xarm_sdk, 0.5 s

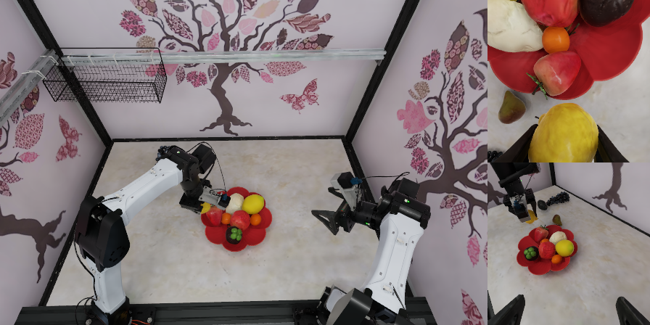R 236 -286 274, 58 68 -44, 75 -66 -2, 92. L 316 80 132, 4 -8 -100, -95 31 -7, 51. Camera -126 -54 888, 64 -1 -77, -2 -100 0
right.set_servo_cartesian([236.0, -286.4, 274.2, -177.9, -63.9, 47.1])
right.set_gripper_position(838)
left.set_servo_cartesian([316.4, 80.4, 131.8, -176.1, -3.8, -108.2])
left.set_gripper_position(462)

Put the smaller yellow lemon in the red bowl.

right.set_servo_cartesian([236.0, -286.2, 274.2, -177.9, -63.8, 47.0])
right.set_gripper_position(841)
left.set_servo_cartesian([274.6, 22.0, 81.1, -180.5, 0.4, -121.2])
left.set_gripper_position(420)
